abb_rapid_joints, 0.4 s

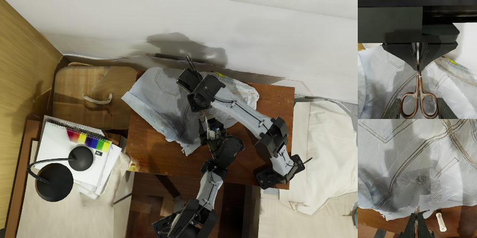R joints 26 124 118 -84 1 34, 377 -45 139, 1 -1 -100, -13 -99 0, 5. L joints -57 95 39 26 -45 -22, 317 -38 126, 93 -13 -35, -14 -99 0, 49. Camera 208 132 1248, 14 -7 -99, -43 -90 0
T_ROB_R: MoveAbsJ [26.2,124.0,118.2,-83.7,0.5,33.8], vmax, fine, tool0;
T_ROB_R: g_MoveTo 5.4;
T_ROB_L: MoveAbsJ [-57.0,95.0,38.8,26.5,-44.8,-21.9], vmax, fine, tool0;
T_ROB_L: g_MoveTo 49.2;

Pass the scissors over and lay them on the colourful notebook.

T_ROB_R: MoveAbsJ [26.2,123.9,118.0,-83.5,0.1,34.2], vmax, fine, tool0;
T_ROB_R: g_MoveTo 21.3;
T_ROB_L: MoveAbsJ [-57.1,95.0,39.0,26.4,-44.8,-21.9], vmax, fine, tool0;
T_ROB_L: g_MoveTo 45.2;
